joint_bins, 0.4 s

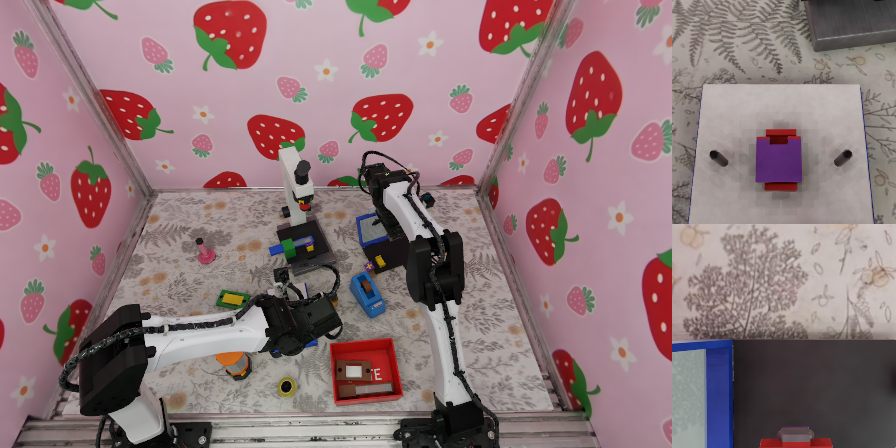R joints 14 137 129 -74 23 81, 494 -255 89, 20 -35 -91, -93 -37 -6, 23. L joints -65 100 68 -46 -43 -72, 249 42 108, 69 14 -71, 21 -98 0, 42. Camera -141 -67 884, 64 -1 -77, -2 -100 -1

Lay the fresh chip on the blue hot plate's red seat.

128 129 129 127 129 128 0 128 128 128 128 128 128 114
